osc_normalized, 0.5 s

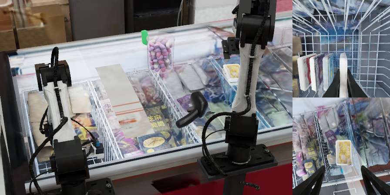R 395 -418 508, 47 -9 -88, -21 -98 -1, 84. L 362 160 160, 3 -35 -94, -100 -1 -3, 15. Camera -874 312 1351, 78 -25 -58, -30 -95 0

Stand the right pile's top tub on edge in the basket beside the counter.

[0.000, 0.000, 0.000, 0.000, 0.000, 0.000, -0.83, -0.006, -0.001, -0.004, -0.009, 0.009, 0.002, 0.73]
